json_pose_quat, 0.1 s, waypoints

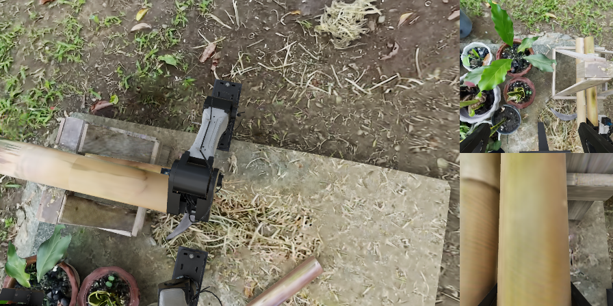R 95 -51 329, 53 2 -85, 2 -100 0, 54. L 277 288 805, 47 -1 -88, -1 -100 0, 94. Camera -75 3 1472, 3 -15 -99, -98 -20 0
{"right": {"position": [0.095, -0.051, 0.329], "rotation": [0.006, -0.961, -0.011, -0.275], "gripper": 0.054}, "left": {"position": [0.277, 0.288, 0.805], "rotation": [0.003, 0.970, -0.004, 0.242], "gripper": 0.094}}

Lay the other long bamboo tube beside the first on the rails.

{"right": {"position": [0.093, -0.045, 0.330], "rotation": [0.019, -0.965, -0.001, -0.263], "gripper": 0.014}, "left": {"gripper": 0.095}}
